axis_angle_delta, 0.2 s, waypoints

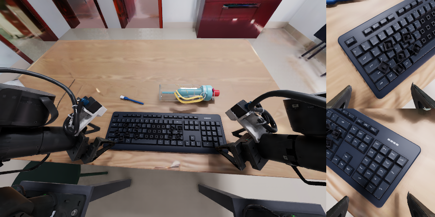R 195 -198 52, 32 41 -86, 58 -80 -17, 86. L 191 197 54, 33 -40 -85, -56 -81 17, 87. Camera 104 -13 388, 51 6 -86, 6 -100 -3

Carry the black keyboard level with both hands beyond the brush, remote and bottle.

right position: 0.2 0.0 -0.7; rotation: -0.69 -0.62 -0.37 0.2; gripper: 8.6
left position: 0.1 -0.1 -0.7; rotation: 0.98 -0.19 -0.10 0.1; gripper: 8.6
